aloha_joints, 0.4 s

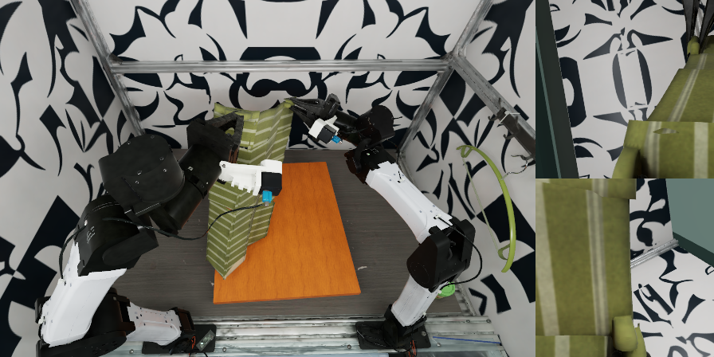R joints 22 101 99 34 -51 -45, 391 -5 521, 21 92 33, 26 -38 89, 12. L joints -63 75 124 -44 -35 107, 220 108 613, 89 -44 6, 16 19 -97, 11. Camera -125 68 897, 62 -2 -78, -2 -100 1
[-1.091, 1.306, 2.165, -0.775, -0.611, 1.871, 0.12, 0.385, 1.770, 1.727, 0.593, -0.886, -0.786, 0.12]

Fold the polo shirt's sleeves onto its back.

[-1.202, 1.082, 1.699, -0.299, -0.766, 1.907, 0.00, 0.319, 1.590, 1.855, 0.142, -0.917, -1.259, 0.00]
